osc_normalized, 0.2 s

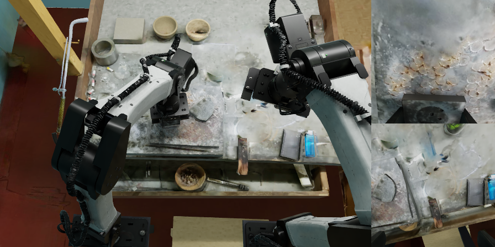R 303 -158 234, 26 -3 -96, -27 -96 -5, 94. L 318 83 51, -2 1 -100, 18 -98 -1, 55. Camera 20 26 804, 35 2 -94, 3 -100 0

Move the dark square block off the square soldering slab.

[0.026, 0.096, -0.070, 0.016, 0.040, -0.073, -1.00, -0.004, 0.073, 0.076, 0.000, 0.005, -0.047, 0.28]
